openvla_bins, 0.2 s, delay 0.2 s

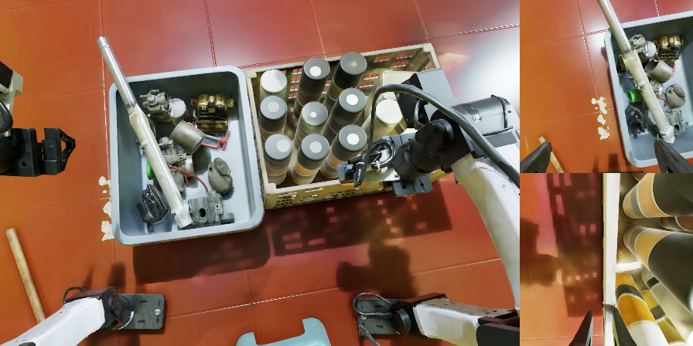R 230 7 624, -10 25 96, -16 -96 23, 17. L -345 -47 520, 2 -22 98, 100 5 -1, 92. Camera 799, 0 -26 -96

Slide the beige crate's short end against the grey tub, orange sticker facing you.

132 135 104 148 124 131 147 128 128 128 128 128 128 255
